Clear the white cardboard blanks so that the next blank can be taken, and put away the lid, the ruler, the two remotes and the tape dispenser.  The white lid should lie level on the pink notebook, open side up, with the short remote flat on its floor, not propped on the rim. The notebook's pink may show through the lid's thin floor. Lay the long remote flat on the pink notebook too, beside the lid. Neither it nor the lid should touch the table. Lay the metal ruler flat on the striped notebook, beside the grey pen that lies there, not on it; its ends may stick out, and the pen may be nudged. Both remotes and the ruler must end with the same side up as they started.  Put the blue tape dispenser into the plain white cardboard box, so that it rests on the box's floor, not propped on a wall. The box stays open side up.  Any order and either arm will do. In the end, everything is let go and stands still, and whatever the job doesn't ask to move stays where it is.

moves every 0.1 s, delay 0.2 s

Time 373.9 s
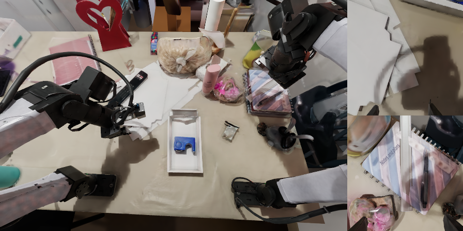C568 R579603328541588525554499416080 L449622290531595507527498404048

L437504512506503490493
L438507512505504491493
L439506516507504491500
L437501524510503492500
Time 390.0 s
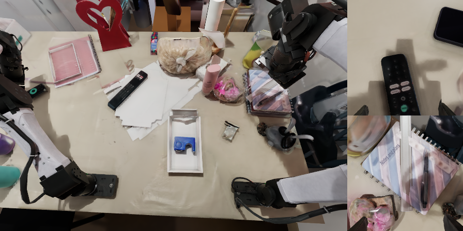C568 R579603328541588525554499416080 L319629334440574470457502590072

hold
hold
hold
hold
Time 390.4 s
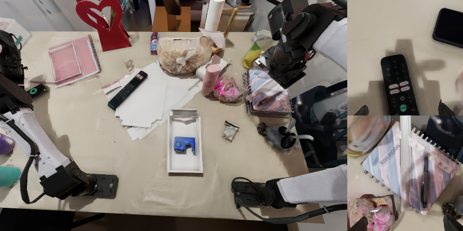C568 R579603328541588525554499416080 L319629334440574470457501590072

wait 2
L502511498
L502520498500499500500
L504526494
L504519495
L504515495500498500500
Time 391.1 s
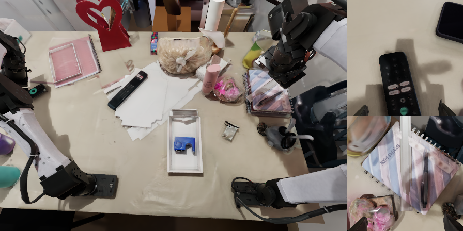C568 R579603328541588525554499416080 L319634334441574470456502590072

L503509496
L501507498
L501509497
L501509497
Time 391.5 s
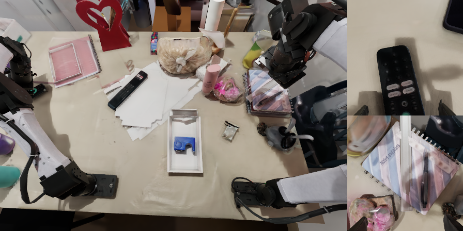C568 R579603328541588525554499416080 L319639333441574469455502589072

L501511497
L502513497
L502512497
L503512496
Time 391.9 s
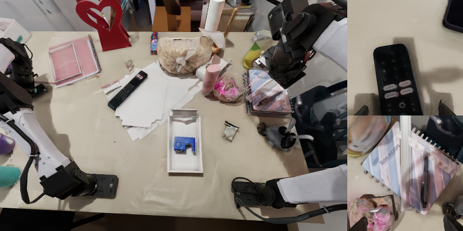C568 R579603328541588525554499416080 L319640334440574470455500589072

L503510495
L502509496
L502508496
L502508496
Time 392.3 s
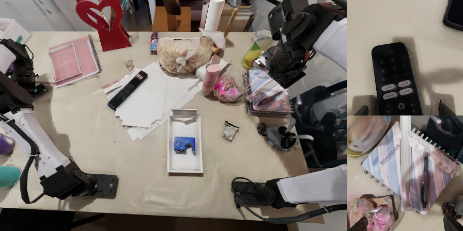C568 R579603328541588525554499416080 L319641334440574470455500589072

L502507496
L502504497
hold
hold
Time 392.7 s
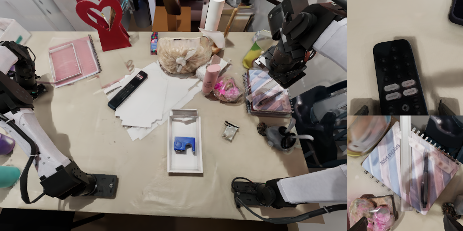C568 R579603328541588525554499416080 L320643333441574469455502589072

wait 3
L499498501
L500498501
L500498501
L499498501
L499498500
L499498501500500500491
L500498501500500500491
L500498501500500500482
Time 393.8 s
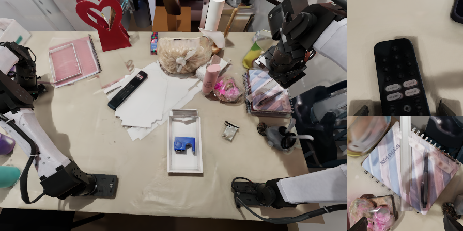C568 R579603328541588525554499416080 L320644333441574468454502589070

L499498502500500500482
L499498501500500500482
L499499501500500500482
L500502500500500500482
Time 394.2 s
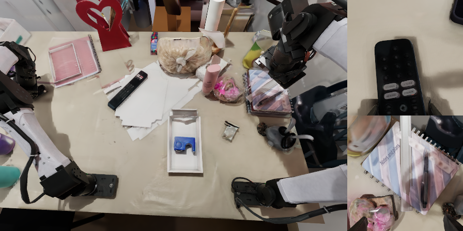C568 R579603328541588525554499416080 L320643333441574468454502589049

L500502500500500500482
L500502500500500500491
L500502499500500500491
L500502499500500500491
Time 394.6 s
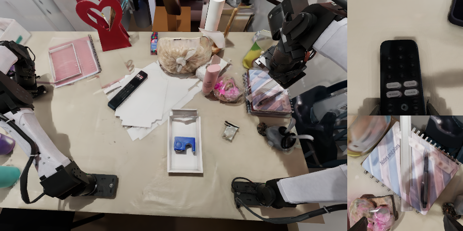C568 R579603328541588525554499416080 L319643333441574469454501589045

hold
L501502499
L501502499
L501502499
L501502499
L501502499
L502502499
